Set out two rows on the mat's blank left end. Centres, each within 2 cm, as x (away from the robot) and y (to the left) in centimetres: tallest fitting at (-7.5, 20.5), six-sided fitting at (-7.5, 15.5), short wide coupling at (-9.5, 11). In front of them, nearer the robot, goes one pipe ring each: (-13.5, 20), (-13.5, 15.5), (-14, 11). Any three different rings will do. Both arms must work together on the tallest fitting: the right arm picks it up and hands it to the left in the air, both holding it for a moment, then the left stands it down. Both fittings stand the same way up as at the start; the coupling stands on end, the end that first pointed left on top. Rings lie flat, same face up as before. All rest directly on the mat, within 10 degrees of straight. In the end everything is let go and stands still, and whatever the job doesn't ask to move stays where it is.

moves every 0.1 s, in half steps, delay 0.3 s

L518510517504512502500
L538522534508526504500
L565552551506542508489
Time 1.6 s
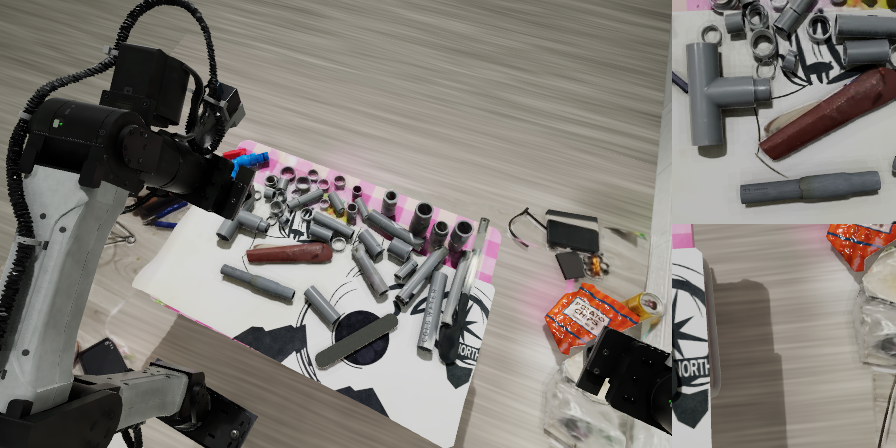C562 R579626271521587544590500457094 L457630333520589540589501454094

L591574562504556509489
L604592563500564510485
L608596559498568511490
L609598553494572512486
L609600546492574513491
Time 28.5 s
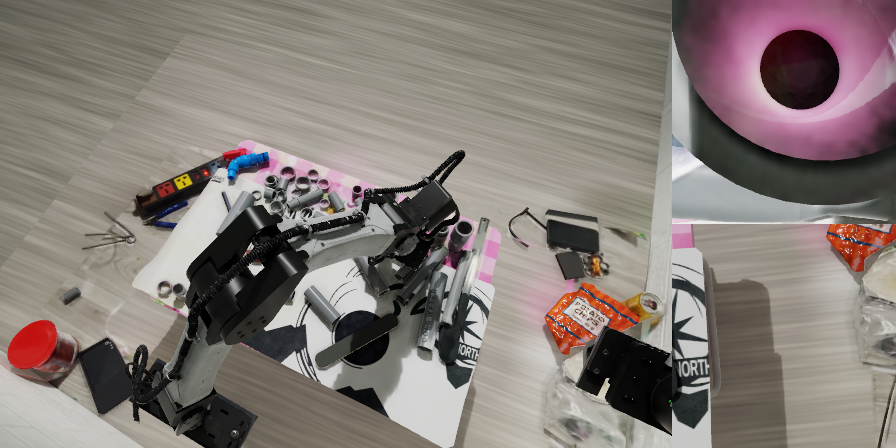C562 R579626271521587544590500457094 L531697340520592533584501446050

L499498498500500500493
L499498498500500500460
L499498498500500500460
L499498498500500500460
hold
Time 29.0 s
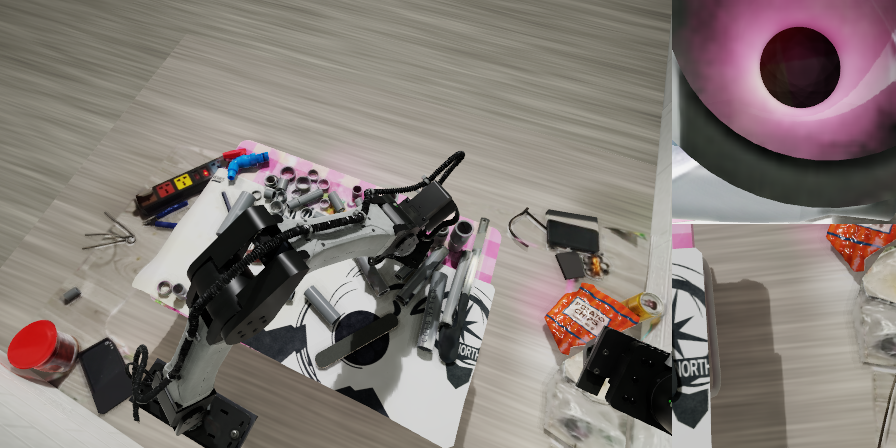C562 R579626271521587544590500457094 L531698340520592533584501446041

hold
L500490500
L503482500503500498490
L504468502504500495490
L505456504507500492490
L503438500505500494490
L499418498504500495490
L478400477502514493490
L461386461503528490490
L431400444504540489490
L405432436504546492490
L394472437504544499490
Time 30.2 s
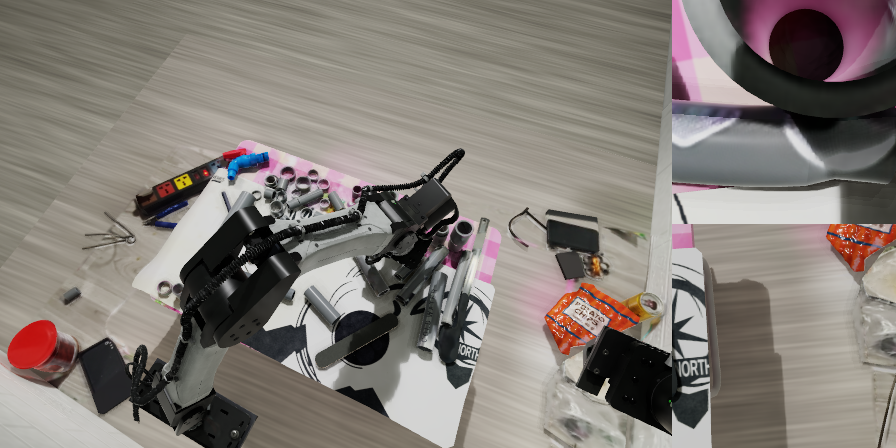C562 R579626271521587544590500457094 L529693338521593532583501444041

L402492448510544500490
L445514473512532493490
L483530498516520488490
L510532513513512488490
L516526515510508487490
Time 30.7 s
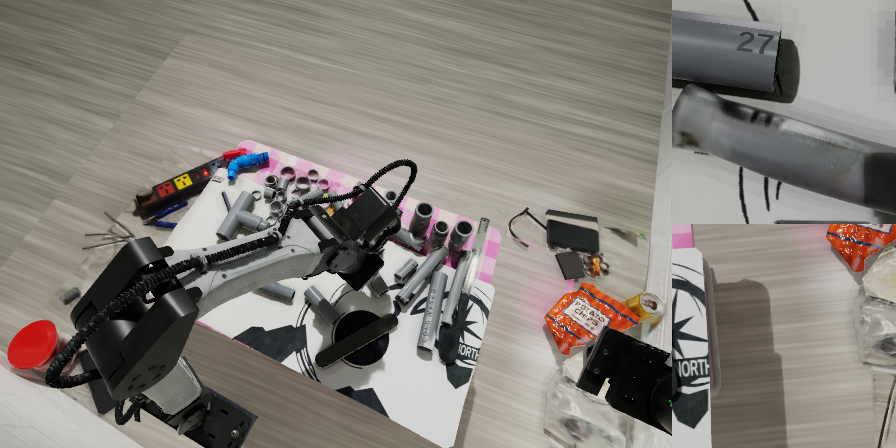C562 R579626271521587544590500457094 L506688325525594524568501427041

L514522512506504491490
L506528505502504496490
L505518504
L508506507
L508500507
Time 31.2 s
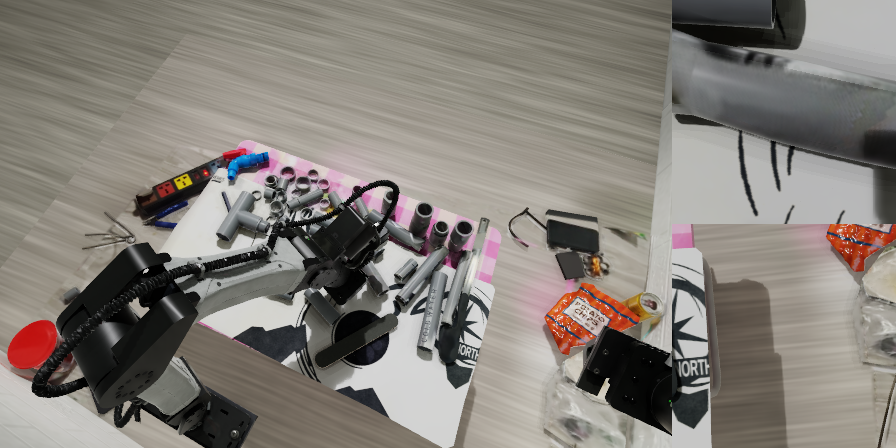C562 R579626271521587544590500457094 L503696323528593525563502423041

L506500505
L505502504
L504502505
hold
hold
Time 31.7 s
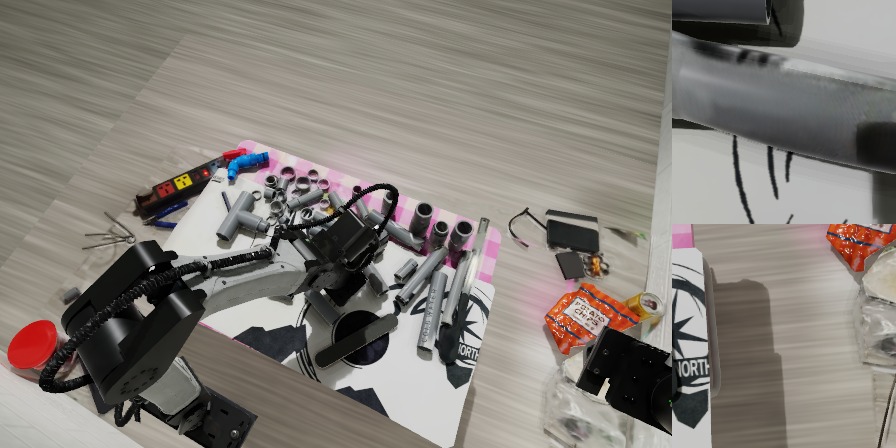C562 R579626271521587544590500457094 L503698323528593525563502422041

hold
hold
hold
L499500498498500501518
L499500498500500500518
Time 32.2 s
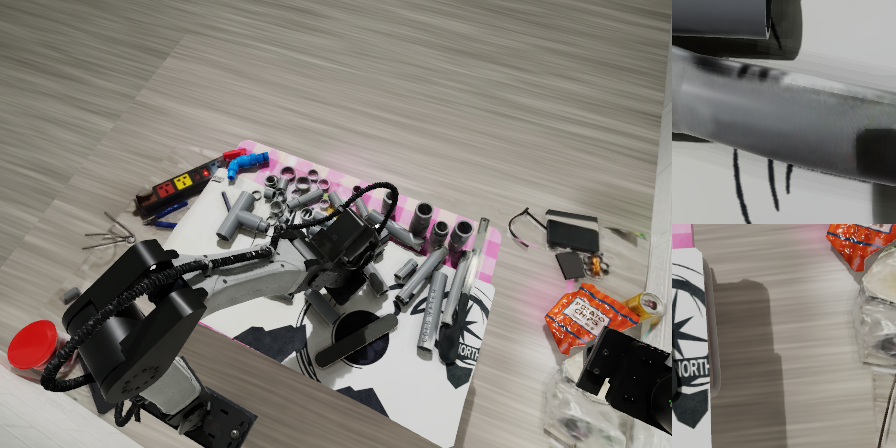C562 R579626271521587544590500457094 L504698323530592525562501422041

L499500498500500500517
hold
L491482492496500505500
L478468481490500510500
L476462481480472513500
L480452487473444510500
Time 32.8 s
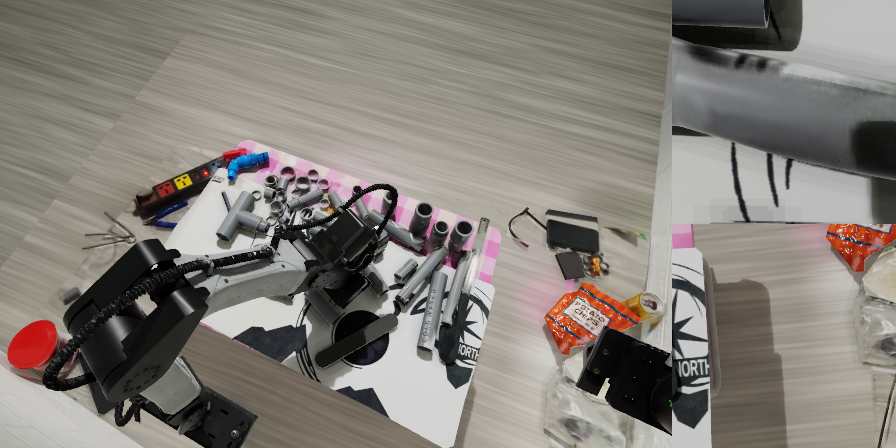C562 R579626271521587544590500457094 L503698323529593525562501422058

L487454492465412506500
L484468489454390509500
L481486482445378513500
L482492476438370514500
L486490478437368512500
